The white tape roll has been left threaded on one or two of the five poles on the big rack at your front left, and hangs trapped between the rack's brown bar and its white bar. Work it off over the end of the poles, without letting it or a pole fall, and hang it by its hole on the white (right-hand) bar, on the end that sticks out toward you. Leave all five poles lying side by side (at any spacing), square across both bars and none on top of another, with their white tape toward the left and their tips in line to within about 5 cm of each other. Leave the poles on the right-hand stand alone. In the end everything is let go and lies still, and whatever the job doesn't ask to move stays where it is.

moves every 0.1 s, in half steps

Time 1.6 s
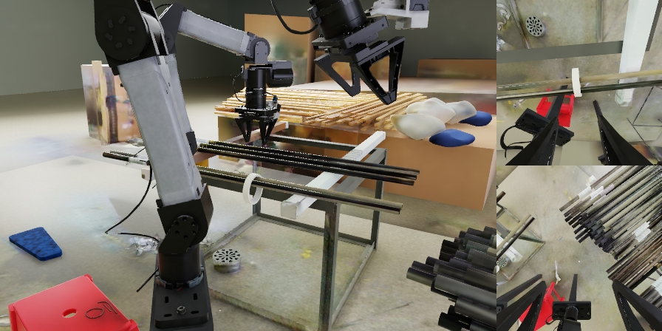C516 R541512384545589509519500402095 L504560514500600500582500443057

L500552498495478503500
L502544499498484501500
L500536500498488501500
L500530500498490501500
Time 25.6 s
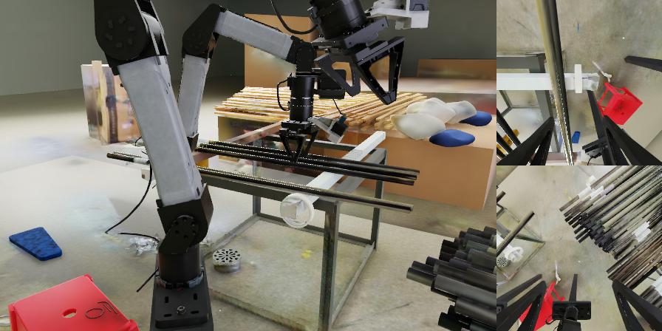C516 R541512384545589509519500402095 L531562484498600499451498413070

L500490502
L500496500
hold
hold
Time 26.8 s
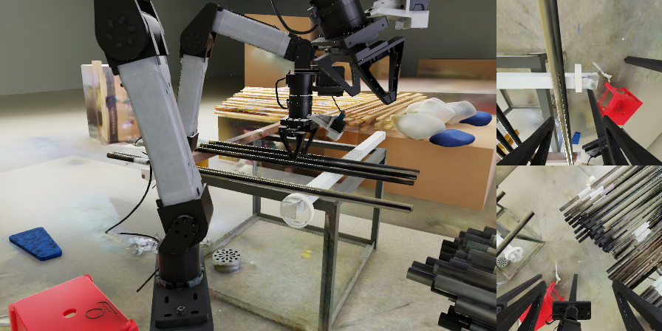C516 R541512384545589509519500402095 L531561484499600499451499413070

hold
hold
hold
hold
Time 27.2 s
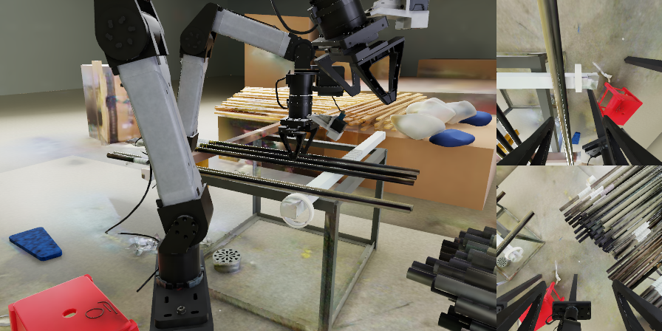C516 R541512384545589509519500402095 L531561484499600499451499413070

done
